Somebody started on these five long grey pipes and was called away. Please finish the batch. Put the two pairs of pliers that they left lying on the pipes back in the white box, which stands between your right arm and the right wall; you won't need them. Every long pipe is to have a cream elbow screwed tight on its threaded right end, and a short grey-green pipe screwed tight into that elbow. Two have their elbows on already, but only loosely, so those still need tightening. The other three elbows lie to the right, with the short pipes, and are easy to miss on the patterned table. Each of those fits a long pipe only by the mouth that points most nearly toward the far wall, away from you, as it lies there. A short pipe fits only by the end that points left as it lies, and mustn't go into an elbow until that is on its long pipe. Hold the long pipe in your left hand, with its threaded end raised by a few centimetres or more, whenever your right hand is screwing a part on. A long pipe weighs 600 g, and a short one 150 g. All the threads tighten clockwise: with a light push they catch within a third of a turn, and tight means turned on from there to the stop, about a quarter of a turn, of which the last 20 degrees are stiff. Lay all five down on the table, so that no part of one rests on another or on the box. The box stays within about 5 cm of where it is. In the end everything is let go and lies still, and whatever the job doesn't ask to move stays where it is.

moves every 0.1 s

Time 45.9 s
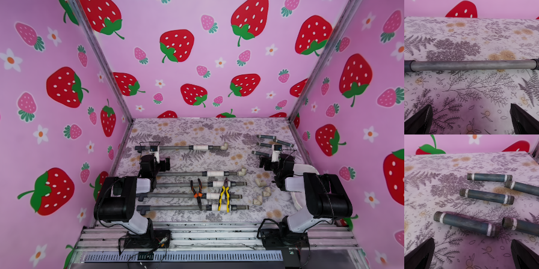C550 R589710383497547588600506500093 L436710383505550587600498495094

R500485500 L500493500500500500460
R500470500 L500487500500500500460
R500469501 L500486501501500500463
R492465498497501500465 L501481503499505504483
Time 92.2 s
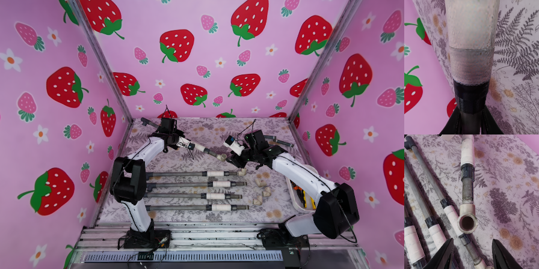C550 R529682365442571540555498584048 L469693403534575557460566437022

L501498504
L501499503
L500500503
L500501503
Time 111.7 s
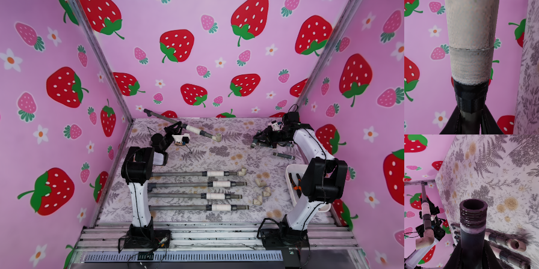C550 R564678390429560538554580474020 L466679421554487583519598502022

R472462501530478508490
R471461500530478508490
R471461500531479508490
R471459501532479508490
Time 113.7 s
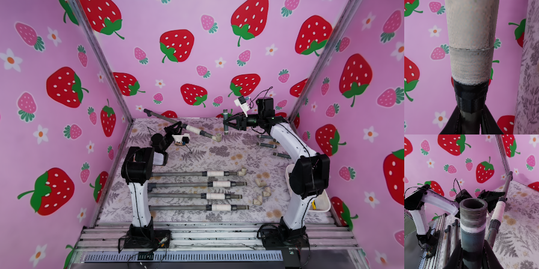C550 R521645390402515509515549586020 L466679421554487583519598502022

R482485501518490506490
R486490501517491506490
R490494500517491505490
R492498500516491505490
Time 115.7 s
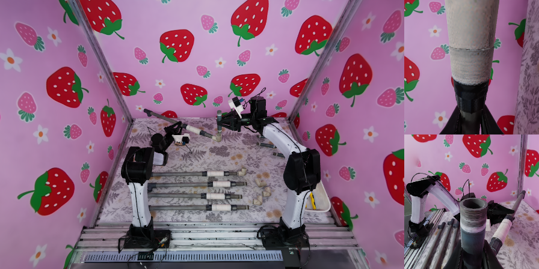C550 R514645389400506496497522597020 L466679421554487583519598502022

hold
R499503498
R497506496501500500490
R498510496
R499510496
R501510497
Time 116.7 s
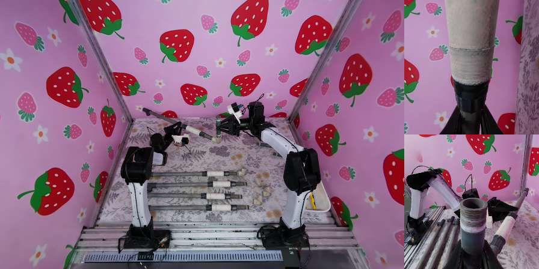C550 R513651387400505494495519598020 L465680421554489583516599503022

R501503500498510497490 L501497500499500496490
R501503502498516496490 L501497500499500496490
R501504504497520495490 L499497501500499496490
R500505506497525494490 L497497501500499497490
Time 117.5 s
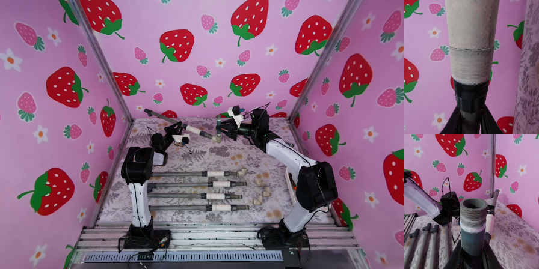C550 R513648386405509531532513594020 L467680421555488582520598502022

R503513512494533493490 L498499501
R504514511495534493490
R506514510495533493490
R507515509494533494490
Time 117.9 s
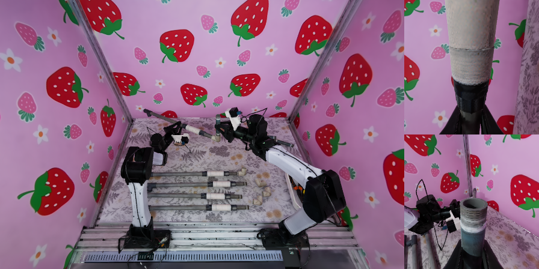C550 R513647388418513556558510581020 L465679421554487583520598502022

R508515509494533494490
R509516507494533494490
R510517505494533494490 L503501500
R510517504494533494490 L504501499
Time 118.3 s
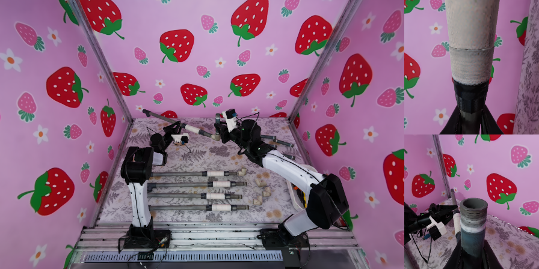C550 R513647389439515578579506561020 L465679422553487584520598502022

R511517503495533494490 L504501499
R511517502495532494490 L504502499
R511516502495532494490 L504501499
R511515503495532494490 L503501499
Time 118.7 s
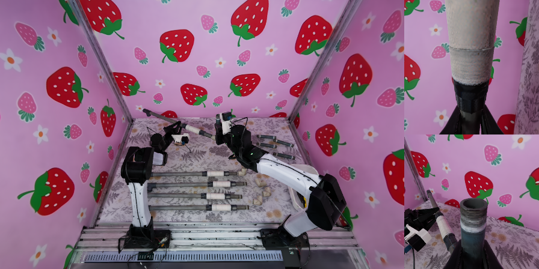C550 R514648389464518592593502536020 L465679422553487584520598503022

R510514504495532493490
R510514503496532493490
R511514502497532494490
R511513500497532494490 L502501499
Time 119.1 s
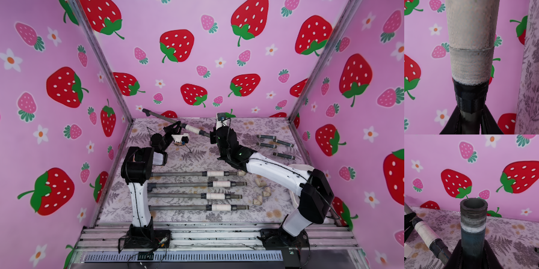C550 R515649390493519598600497508020 L465679422553487584519598504022

R511512499498532494490 L502501499
R511511498498532494490 L502501499
R511511497499532494490 L502501499
R511510496499532493490 L502501499
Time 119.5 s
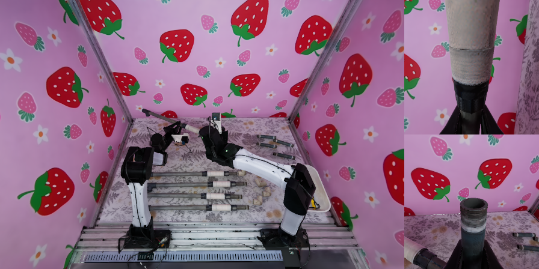C550 R516650391522519596597492479020 L465679422552487584519598503022

R512510495499532493490 L502501499
R511509494500523494490 L494498487499495501490
R510510492500514496490 L487496474499488503490
R510510491500506497490 L484495468499486504490
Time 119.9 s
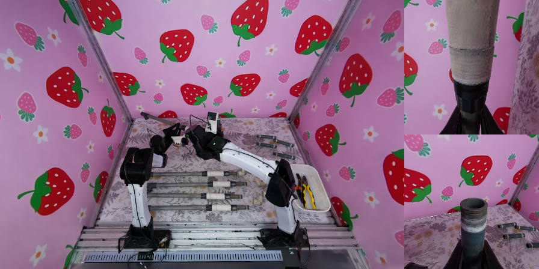C550 R516651390541519589591488461020 L463682418548491587518598500022

R507505494500505498490 L480486463501482504490
R505503497501504498490 L477480463504480505490
R504503498501503498490 L478481464504481505490
R503503499501502498490 L479482462503480505490
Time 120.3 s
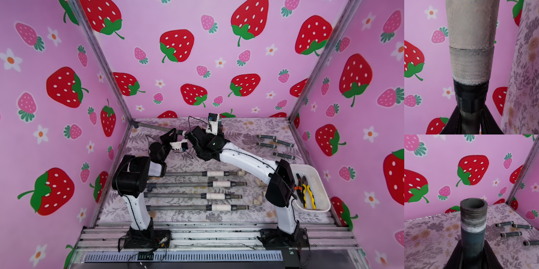C550 R517651389543519588590488459020 L458679407533494594513599502022

R502504500 L480484460503479505490
R502504500 L482486462502480504490
R501504501 L485487465502481503490
R500503501 L487488469502483503490
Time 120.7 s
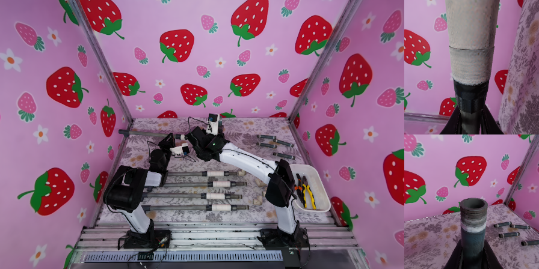C550 R518651389545517588589487457020 L456676396516496599508600503022

R499503501 L487489471502484503490
R498503501 L487489474503486502490
R497503501 L488490478503488502490
R497502501 L490492485503491501490
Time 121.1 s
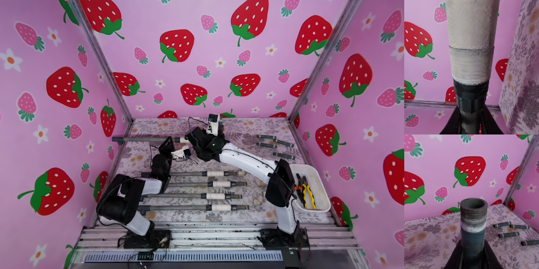C550 R519652389545517588589487456020 L454675390505497600504600503022

R498498501 L491493491503494500490
R497495501 L491493494503496500490
R497491501 L492494495503497500490
R498488502 L493494495504497500490
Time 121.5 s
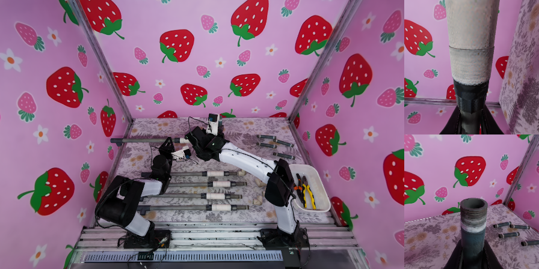C550 R518652390545517587589487456020 L454675389503497600504600503022

R498485501 L493494495504497500490
R499484500 L494494496503498500490
R500485499 L496494497503499500490
R502486498 L498495498
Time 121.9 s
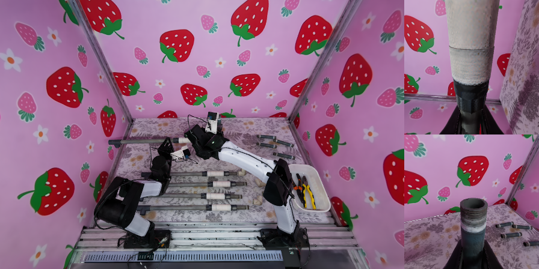C550 R517651391544519588590488458020 L453674388500496600504600504022

R503488498 L499497499
R503488498 L499497499
R503487498 L500496499
R504487498 L501496499
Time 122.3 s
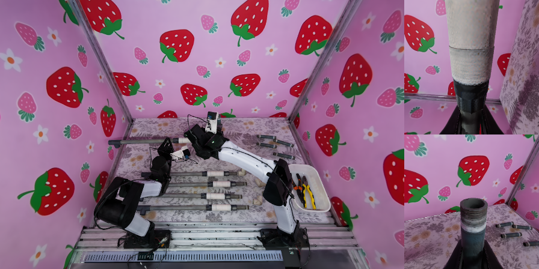C550 R517650391543519588590487459020 L452674388500495600505600505022

R504489498 L501497499
R504492499 L501498500
R504492499 L501498500
R504492499 L501498500
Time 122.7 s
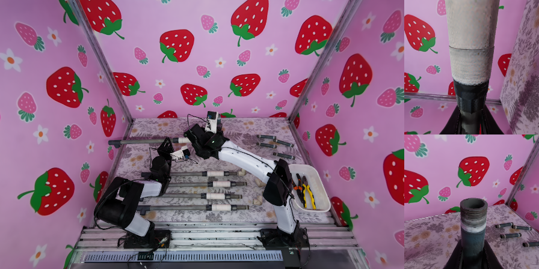C550 R517650390543519588590487459020 L452673388500495600505600505022

R504493499 L501498500
R504494499
R504495500
R503496500
R502496499
R502496499
R502496499
R502497499
R502497500
R502497500
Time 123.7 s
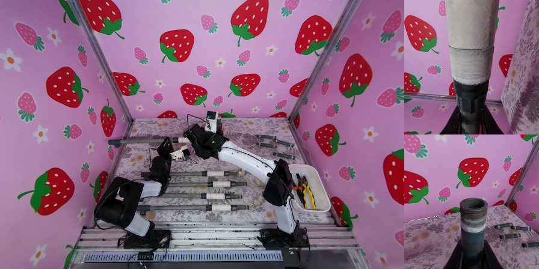C550 R517649390543518588590486459020 L452673388501494600505600506022

R502497500
R502497500
R502497500
R502497500
R501497500
R501498500
R501498500
R501498500
R501498500
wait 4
L500502500
R501499500500501500522
R501499500500501500522 L500502500
R501499500500501500519 L500502500
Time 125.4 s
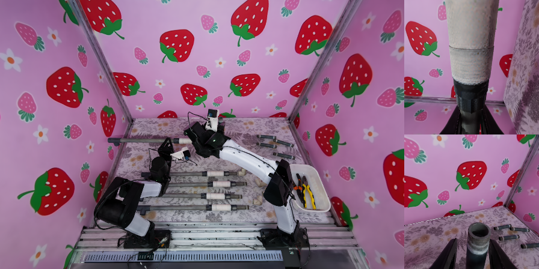C550 R518645390544517588590488457040 L454674387503495600499600506022

R498509500 L498499502500498496490
R494517500497498498500 L495494502501497493490
R493518501497498498500 L494493502502497492490
R492518502497490500526 L494493502502497493490
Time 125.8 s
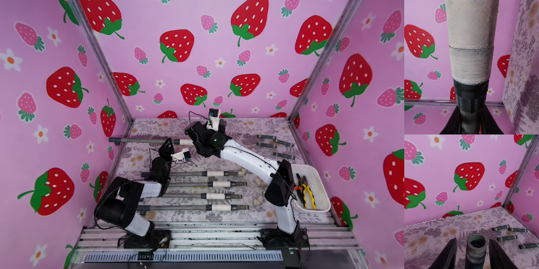C550 R519646390545517588589487457046 L454675387504496600499600504022

R492513503498482503526 L496493502502497494490
R491506503498474506514 L497493502502498496490
R488487505501471512500 L498493502502498497490
R485480507503469514500 L500493502
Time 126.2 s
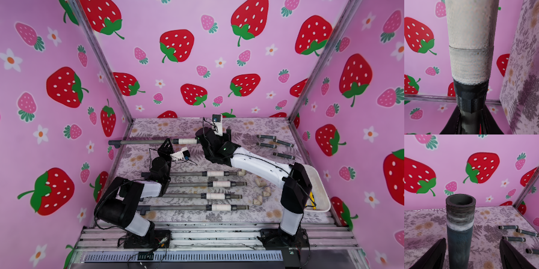C550 R520651389527523593596486475066 L453675387501496600504600504022

R482484507503467512500 L501493502
R480492506502466510500 L501494502
R478495504502465509500 L501496501
R478494502502465509500 L501498500
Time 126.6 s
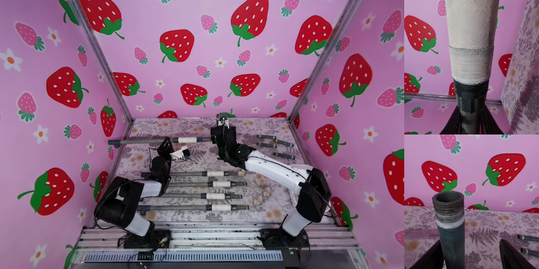C550 R520651390500525597600494501066 L452673388501494600505600506022

R478491500502464509500
R478489499503464510500
R478489497503463510500
R477491494503463509500
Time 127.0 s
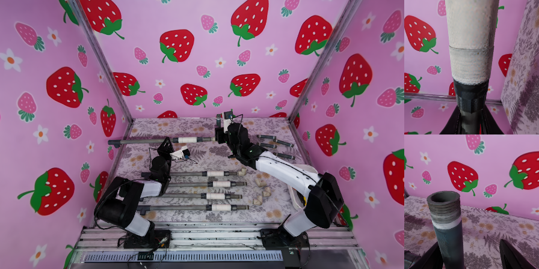C550 R520652392472526592596502528066 L452673388501494600505600506022

R477491492503463509500
R477491490503462508500
R478490489503462509500
R479490488503462509500
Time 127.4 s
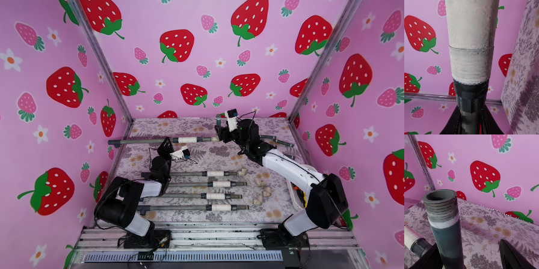C550 R519652392446525581584509553066 L452673388501494600505600506022

R480491486504462509500
R480494486504470506500
R481496488503478504500
R483498490503485502500
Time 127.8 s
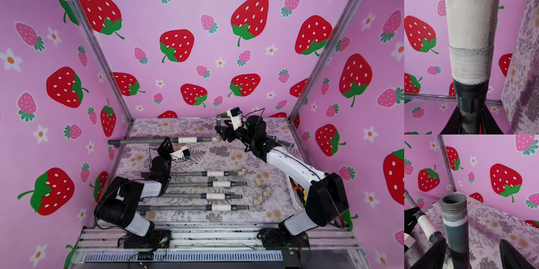C550 R517651390429521568571513570066 L452673388501494600504600506022

R486497493503489502500
R488497496503492502500
R490498497503494502500
R492497499503495501500
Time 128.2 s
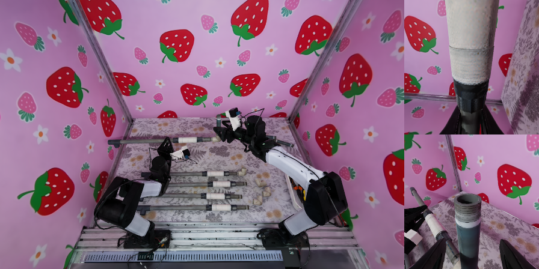C550 R515651389426520564567514573066 L452673388501494600504600506022

R496497500503497501500
R497497500
R499497500
hold
